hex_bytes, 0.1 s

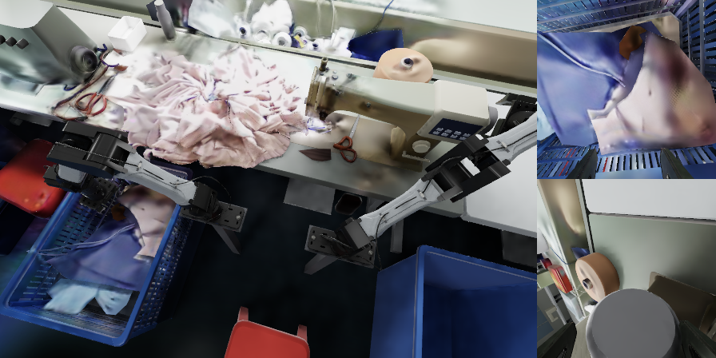R 649 615 470, 7 75 65, -21 65 -73, 90. L -589 902 328, -18 98 3, 40 4 92, 54. Camera 833, 0 91 42, 100 0 0

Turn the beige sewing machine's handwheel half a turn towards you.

8007FE80C800800800044800800800800800800661
